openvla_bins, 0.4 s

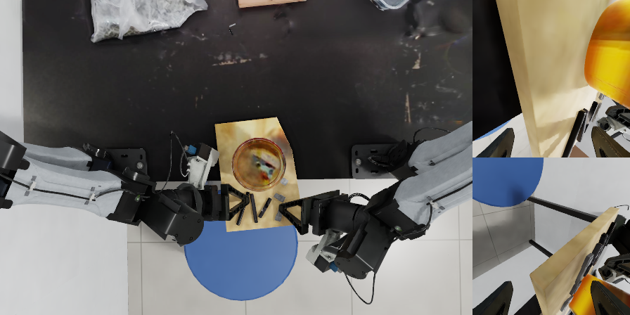R 122 98 857, -71 -11 69, -70 8 -71, 79. L -10 87 862, 75 1 66, 66 -8 -75, 78. Camera 874, -5 -1 -100

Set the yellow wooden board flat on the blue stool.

123 125 128 128 128 128 216 128 128 128 128 128 128 216
